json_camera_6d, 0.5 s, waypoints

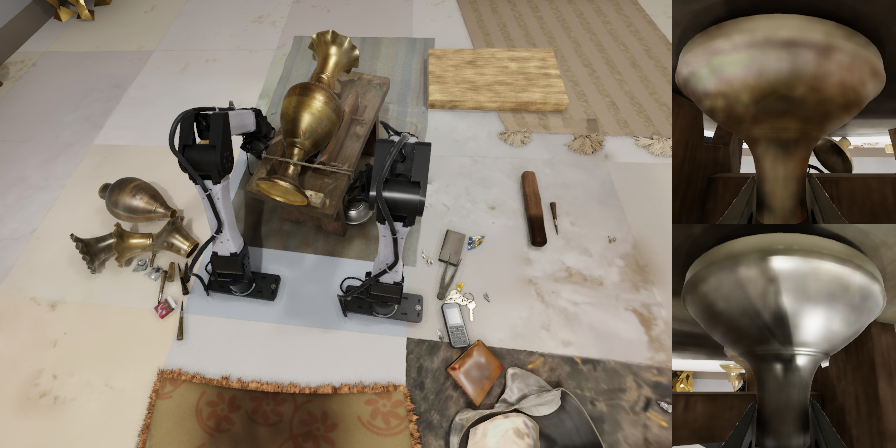R 47 -87 944, -66 31 68, -9 87 -48, 35. L -108 -134 995, 74 54 40, 36 -82 44, 32. Camera 855, -8 -50 -86
{"right": {"position": [0.047, -0.087, 0.944], "rotation": [0.744, 0.377, 0.552, -0.088, 0.874, -0.477], "gripper": 0.035}, "left": {"position": [-0.108, -0.134, 0.995], "rotation": [-0.564, 0.182, 0.806, 0.364, -0.821, 0.440], "gripper": 0.032}}

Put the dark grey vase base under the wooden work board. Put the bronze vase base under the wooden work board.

{"right": {"position": [0.025, -0.094, 0.947], "rotation": [0.729, 0.407, 0.550, -0.119, 0.867, -0.484], "gripper": 0.000}, "left": {"position": [-0.102, -0.129, 0.989], "rotation": [-0.560, 0.196, 0.805, 0.355, -0.821, 0.447], "gripper": 0.000}}
